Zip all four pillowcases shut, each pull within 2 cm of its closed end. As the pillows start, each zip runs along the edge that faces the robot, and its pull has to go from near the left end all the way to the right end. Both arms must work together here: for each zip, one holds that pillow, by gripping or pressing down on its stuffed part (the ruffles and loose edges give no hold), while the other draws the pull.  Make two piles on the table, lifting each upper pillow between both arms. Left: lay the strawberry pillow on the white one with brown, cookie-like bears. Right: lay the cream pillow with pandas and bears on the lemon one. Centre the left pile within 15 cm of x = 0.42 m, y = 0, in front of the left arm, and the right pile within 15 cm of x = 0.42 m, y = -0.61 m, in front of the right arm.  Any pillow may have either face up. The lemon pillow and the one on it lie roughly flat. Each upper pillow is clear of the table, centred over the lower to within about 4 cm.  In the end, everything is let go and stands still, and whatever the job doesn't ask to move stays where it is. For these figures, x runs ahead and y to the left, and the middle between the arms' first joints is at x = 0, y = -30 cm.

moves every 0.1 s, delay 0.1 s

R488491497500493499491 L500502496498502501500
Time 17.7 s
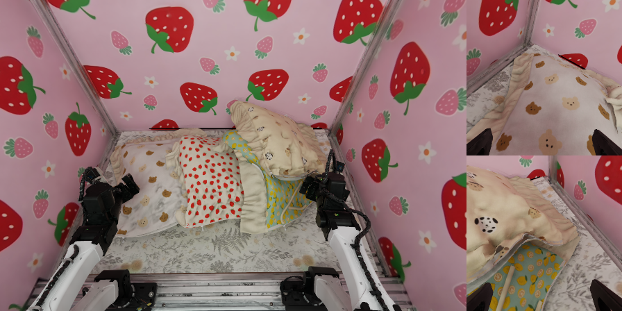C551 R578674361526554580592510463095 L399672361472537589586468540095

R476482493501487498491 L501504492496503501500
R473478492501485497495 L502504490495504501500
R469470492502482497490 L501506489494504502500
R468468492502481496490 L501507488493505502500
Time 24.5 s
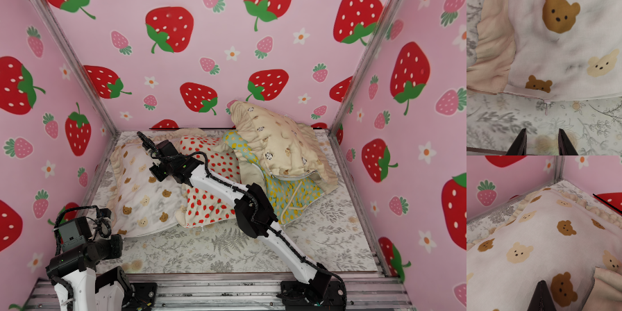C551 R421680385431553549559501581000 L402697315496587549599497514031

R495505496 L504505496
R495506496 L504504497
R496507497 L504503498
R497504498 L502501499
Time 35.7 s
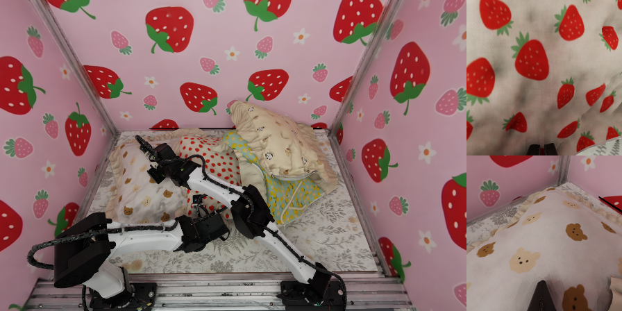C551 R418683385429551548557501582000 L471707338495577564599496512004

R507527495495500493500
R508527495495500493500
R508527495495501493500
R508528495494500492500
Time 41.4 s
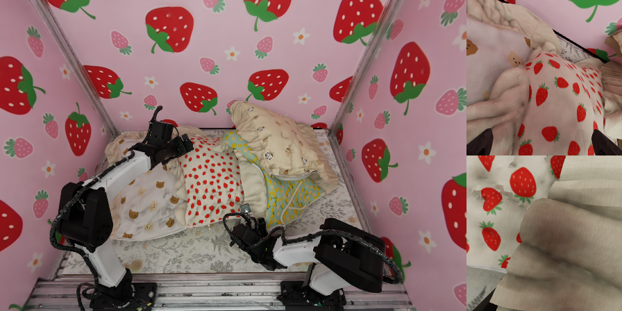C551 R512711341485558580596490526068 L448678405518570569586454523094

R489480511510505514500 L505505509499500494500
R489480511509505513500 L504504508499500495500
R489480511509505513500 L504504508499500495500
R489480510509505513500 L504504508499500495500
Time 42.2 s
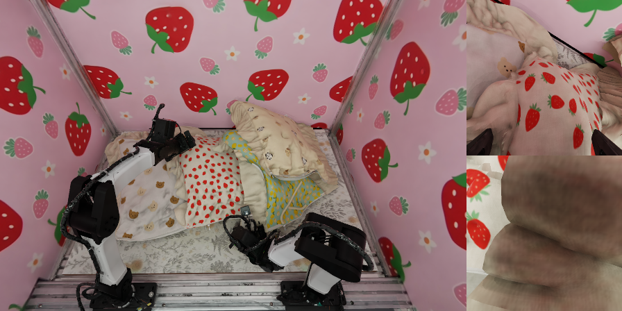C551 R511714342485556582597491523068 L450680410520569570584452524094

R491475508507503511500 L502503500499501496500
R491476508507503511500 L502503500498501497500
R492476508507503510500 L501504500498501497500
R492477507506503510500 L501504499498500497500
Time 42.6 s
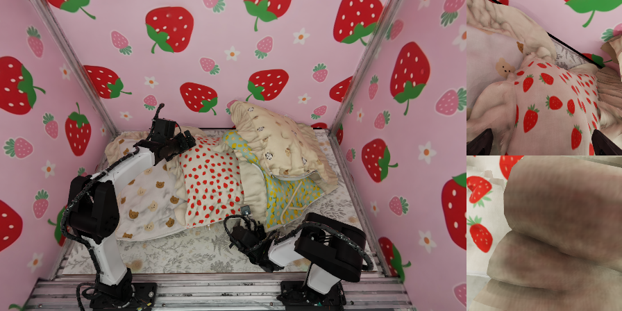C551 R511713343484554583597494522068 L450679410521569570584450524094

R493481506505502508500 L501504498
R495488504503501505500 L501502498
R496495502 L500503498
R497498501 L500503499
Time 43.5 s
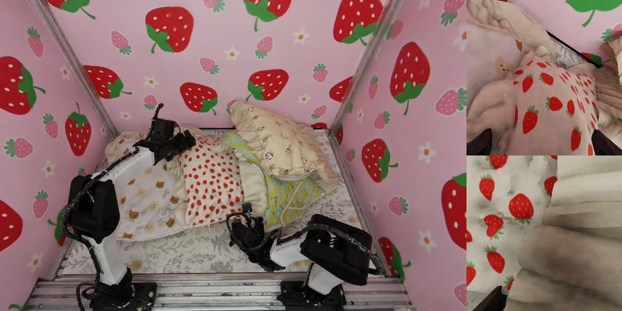C551 R509708344482549586598500520068 L450680410522569569582449524094

L499502499
L499502499
L500502499
L500502499
L500502499
L500502499
L500502499
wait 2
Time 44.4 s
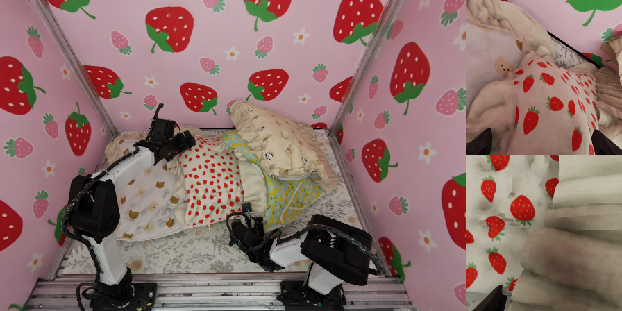C551 R509708344482549586598500520068 L450680410522569569582449524094

R499504505 L503511508
R498507510 L505518515
R497508511 L505518517
R500500500 L500500500500500500500
R500500500500500500500 L500500500
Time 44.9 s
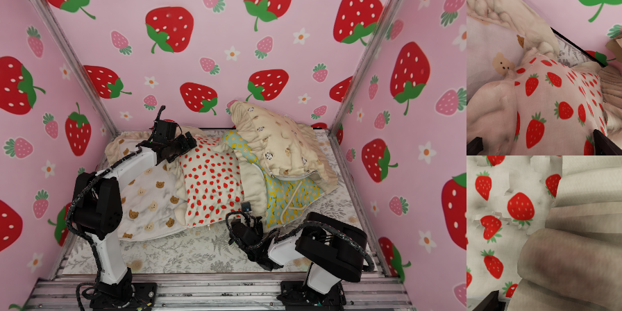C551 R509710346483549585598499520068 L451684412523570568582448525094

L499499496
R502504501 L499499496
R502504501 L499499496
R502504500 L498499496
R502506503 L500499499500500501470
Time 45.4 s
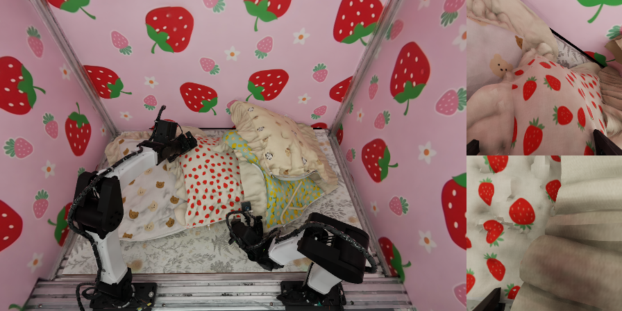C551 R508708346482548586598500520068 L451684412523570568582448525094

R501508505 L501500501500500501470
R500509507 L498503502499499503515
R499507509 L498505505500499503515
R498505510 L500507508500499503512
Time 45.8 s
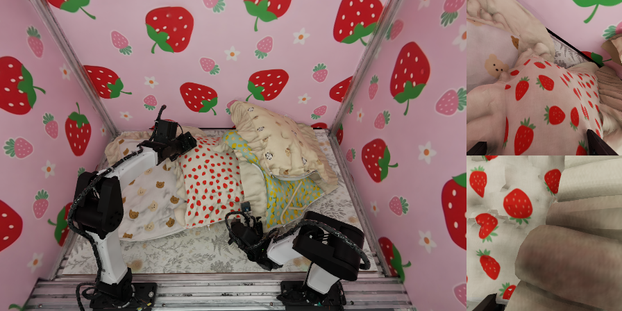C551 R509711346483550585598499520068 L452684412524569568582448525088

R497505510 L502507513
R496506510 L503510516
R496506510 L503512516
R497504508 L502511512
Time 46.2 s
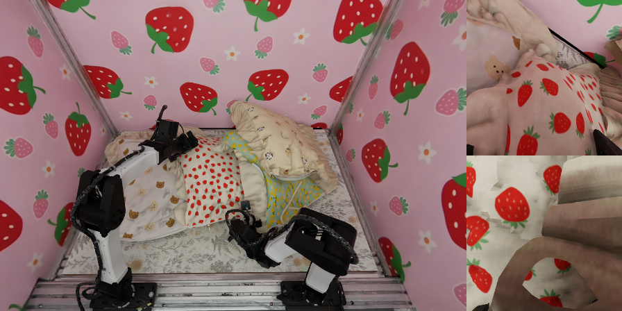C551 R508712348484549585598499519068 L452685414523569568582448525094

R497502505 L501509509
R498501503 L501508506
R499502503 L501507506
R499503502 L500507505
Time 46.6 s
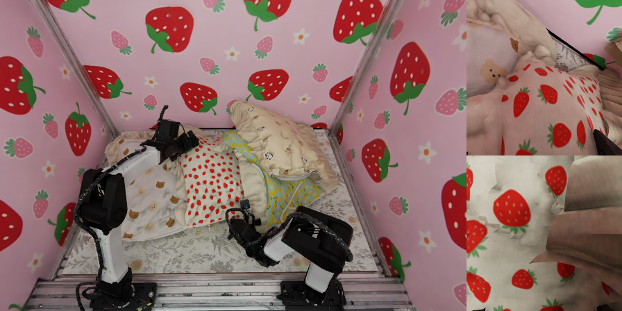C551 R508713349483549586598500519068 L453686415523569569581448525094

R500503502 L500507505500501503460
R500502502 L500507504500501503460
L498507502499500503460
L498507501499499502460
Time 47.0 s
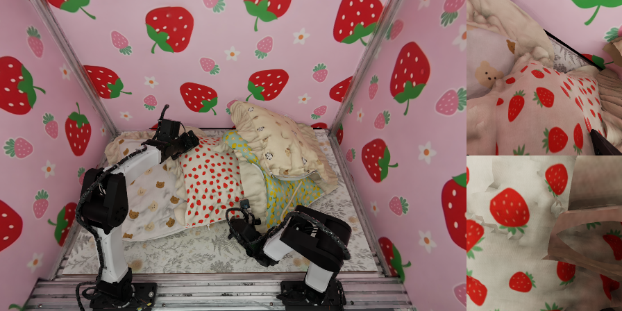C551 R508713350483549585598500520068 L453686416524568569582448524089

L498508501499499502460
R500503503 L497508501
R499504506 L497508501
R499505508 L498508501
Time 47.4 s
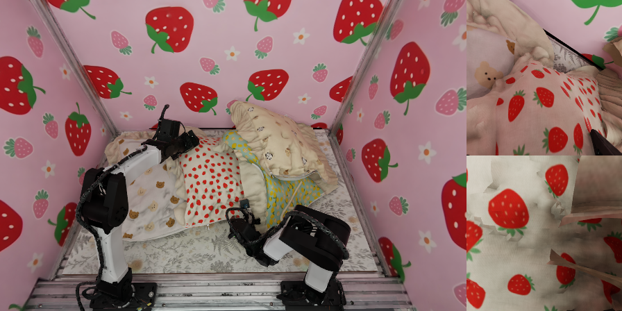C551 R508714350483549585598500520068 L453686416524568569582448523089

R498503508 L497508501
R497502508 L498508501
R497502508 L498508501
R497502506 L497508501
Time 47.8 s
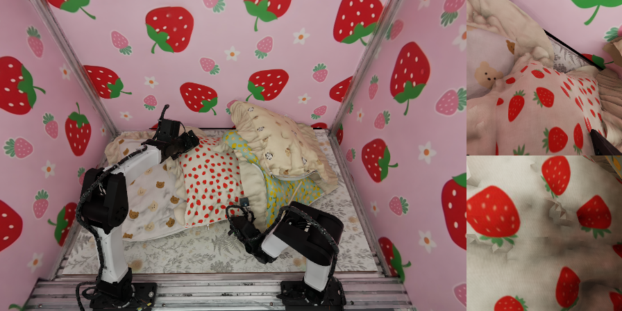C551 R508715353483549585598499520068 L453686416524568569582448523089

R498501503 L497508501
L497508501
L498508501
L498508501
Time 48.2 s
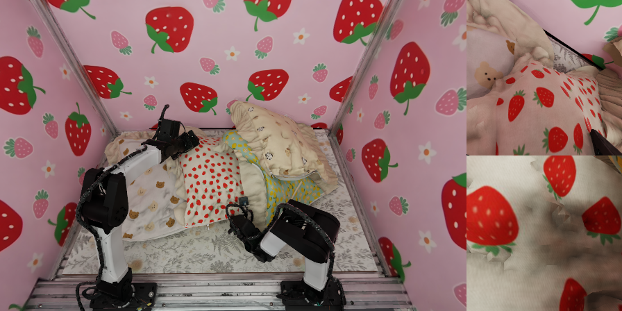C551 R507716354483550585598499520068 L453686417524568569582448523089

L498508501
L497508501
L497508501
L498508501
R493494500500500500500 L492501499
R488489500 L487494497
R482485500 L482488495
R479479500501501500500 L478482493499500501490
R475474500 L475476490
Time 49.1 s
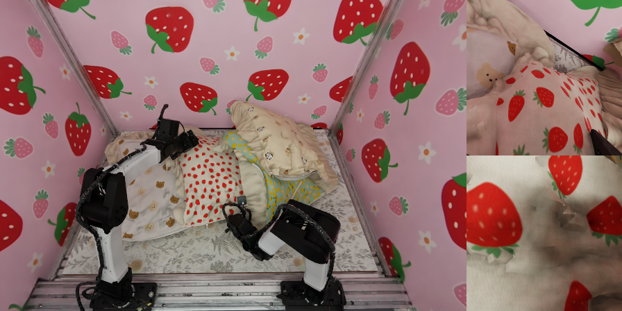C551 R506716354485552584598497519068 L452685417524568569582448523089

R474469500502501503500 L472471487
R470464499503500504500 L467465484
R467461496503500504500 L463460482
R465458494502500503500 L461457479
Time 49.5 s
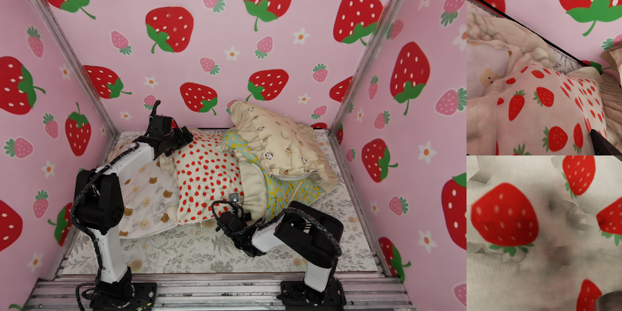C551 R497710354485552584598496520068 L444680417523568569582448524089

R465455493502501502500 L462451479
R473452498504499502500 L467444478502500499490
R482451503505498501500 L472439476506499498490
R503450514508492498500 L482433473511494495490
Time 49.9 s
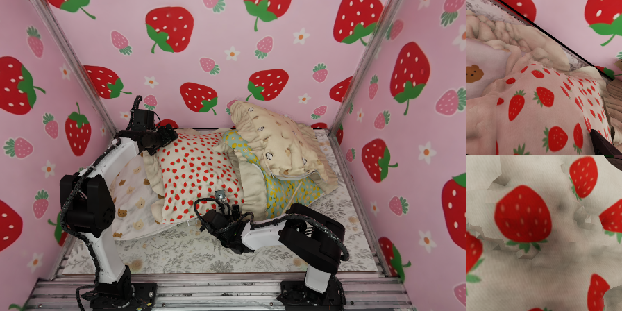C551 R486701352480552583597498524068 L429675412517574566580451534089

R516450522510486495500 L487429471515490494490
R526449530512482493500 L490429468517486493490
R527450533513479493500 L490432468518484492490
R517462523511484494500 L496445478516491495490
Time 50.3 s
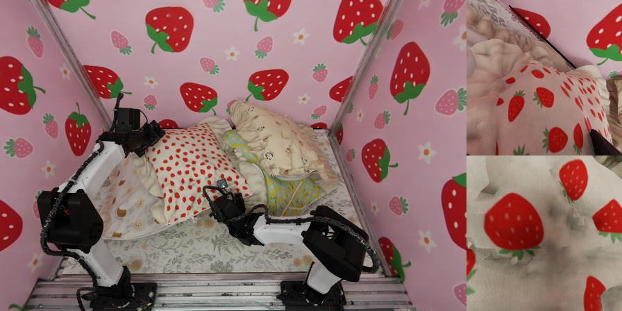C551 R491690358471549582593493536068 L423664405509569572571445544089

R506474511509489496500 L501457488513497498490
R497484501507493498500 L506467496511503500490
R496487498505496501500 L508472498510504499490
R496484499505497503500 L509471498510504499490
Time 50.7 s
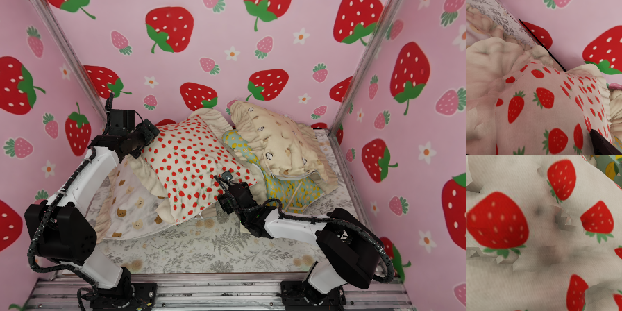C551 R495687363467548581588485545068 L421659402503566575566442548089

R497483500505498504500 L509470498510504499490
R496482501505499505500 L509469499510504499490
R496483501504499505500 L508473500509504499490
R497489502503500504500 L507482501506503499490
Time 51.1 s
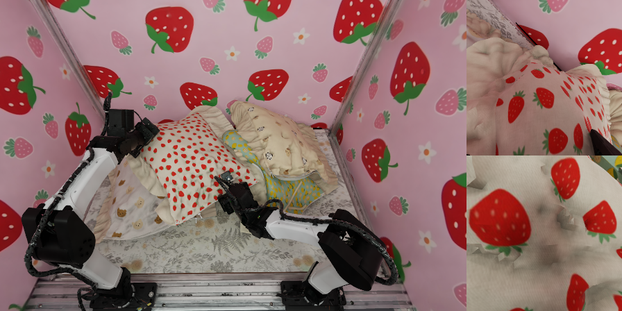C551 R495685362465546582587485546068 L421654401503562578567441544089

R498495501 L506493501503503498490
R499498500 L505501502
R499499500 L505503501
L504504500
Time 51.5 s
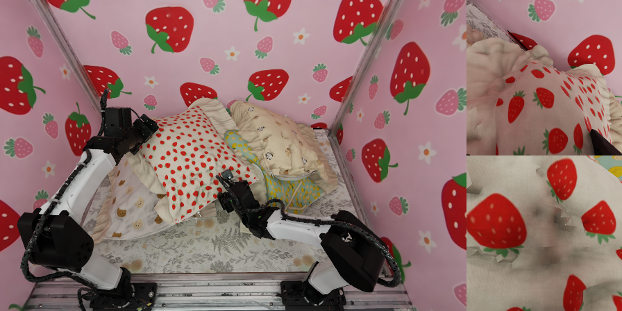C551 R494683363464543583588486546068 L422650401504558581568439540089

L503504500
L503505499
L503505499
L503505499
L503505499
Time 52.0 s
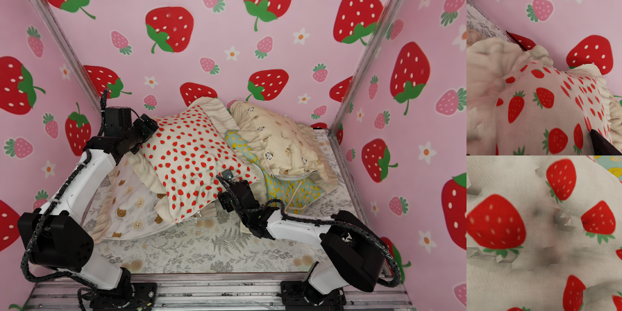C551 R495682363465543583588486545068 L422650402505557582568438539089

L503505499
L502505499
L502505499
L502504499
L503503499
L503503499
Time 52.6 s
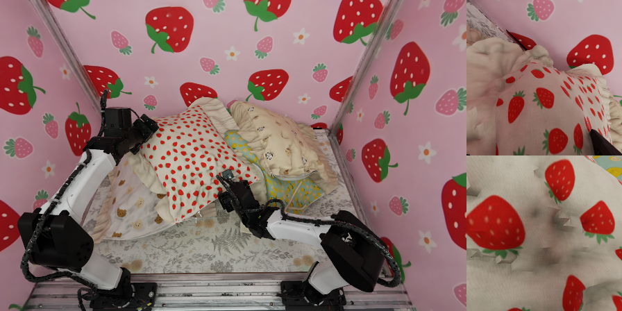C551 R495682363465543583588486545068 L422650401505558582568438540089

L502503499
R490498507502494497500 L490505490500495498490
R480495515504489495500 L478506481503490496490
R474494517505486495500 L473504477504488496490
R465488522507483495500 L469493474508486497490
R459480523509480496500 L469485474511486498490
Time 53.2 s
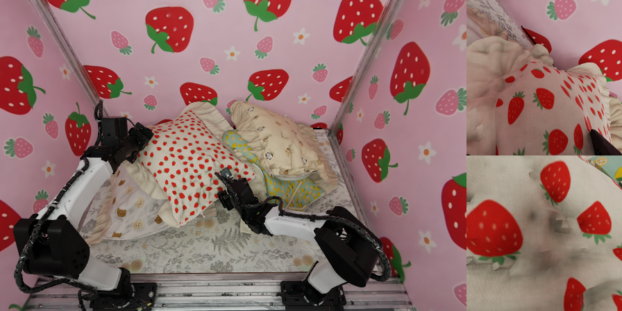C551 R493685367463546581584480550068 L415657395500559581559435548089

R459478522510480497500 L472485477512487498490
R455477520510478498500 L471487477511487497490
R453476520511477498500 L471491477510486497490
R454477518510478499500 L474493479509487497490
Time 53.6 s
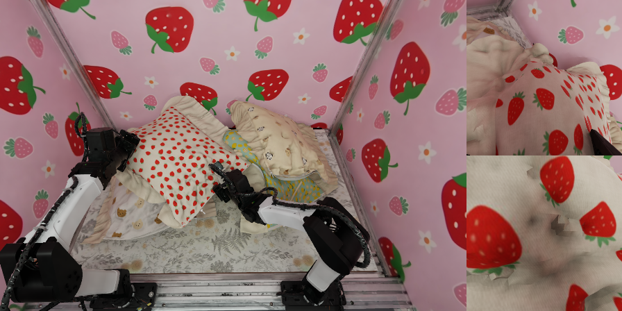C551 R487683375456545577575472559068 L404656388489552585548428550089

R452476518510477499500 L474494477509487496490
R451475518511476499500 L473494476509486496490
R452476515510477499500 L475495477509487496490
R452478514509477499500 L474496476509487496490
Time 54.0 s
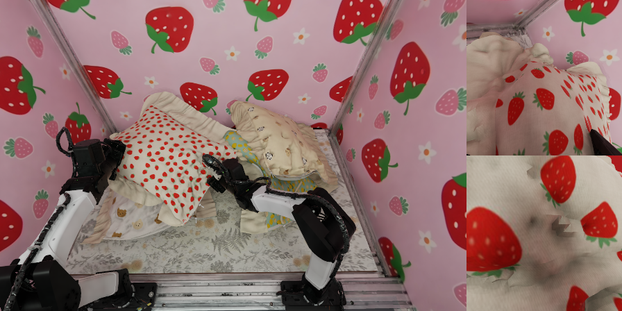C551 R478680382447543573563464568068 L394657380477547585536423552089

R452480513509477498500 L473496476509487496490
R454482511507478499500 L475496478508488497490
R455485511507478498500 L473495478509488497490
R455487512506477497500 L471496477509487497490
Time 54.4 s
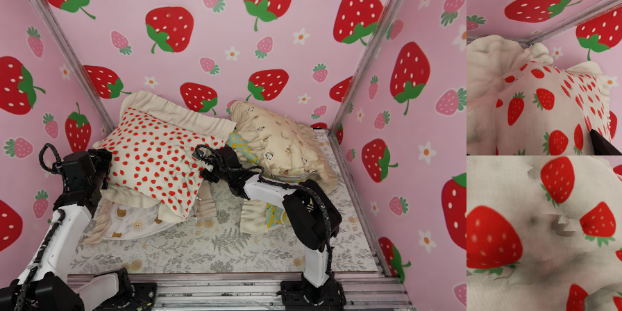C551 R470676388438541567552457574068 L386659373469544584524418552089

R460492509505480498500 L474495480509488499490
R460500510504480497500 L475500482509488500490
R461508512503481495500 L474505483509488501490
R460516512503482495500 L473511484509488501490
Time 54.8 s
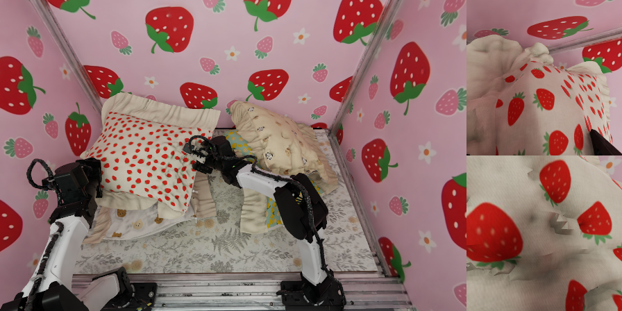C551 R460672394429539559537450578068 L378663366461543581510414550089

R463522510502484495500 L475512487508488503490
R475526504501488496500 L482510493507492505490
R482527500500491497500 L486505497507495507490
R489530495499494498500 L489503499506496509490
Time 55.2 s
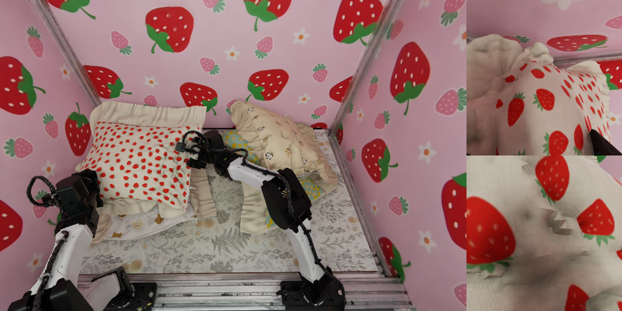C551 R452675399423538552526445579068 L374672362456542579500412547088

R492540493497495497500 L492506498503497510490
R498544491495497497500 L497505496501497510490
R503547489494498496500 L500505495498498510490
R505546488493498495500 L501504493497497510490
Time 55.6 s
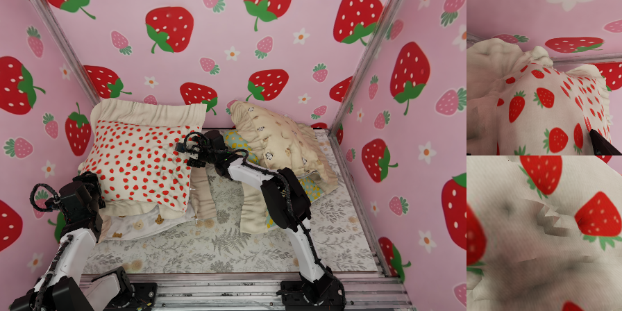C551 R452675400421534551525442577068 L374675362456538581499409541088

R504539486493498495500 L498499492498496510490
R504534485493497495500 L497498491498495509490
R505533484492497495500 L498499491497495508490
R507530483492497495500 L499501491497495507490
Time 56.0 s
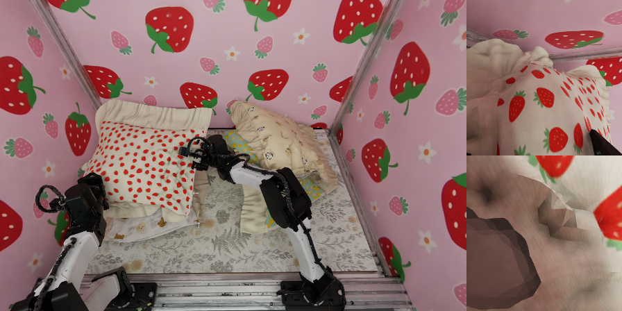C551 R454679399421533551526442577068 L377675361455536582502409541088

R506527484492497494500 L498503491497495506490
R504524484493497494500 L496504492497495505490
R502522485493497495500 L494505493497495503490
R501521485493497495500 L494505493496495503490
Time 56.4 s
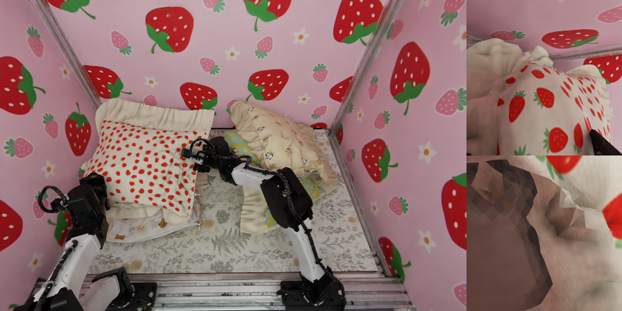C551 R455681399421534551525442578068 L378674361454534582505409541088

R501521486493498495500 L493505493496495503490
R501520487493498495500 L493506493496495503490
R501519488494498495500 L493506493497495503490
R501516491495499495500 L493506494497495502490
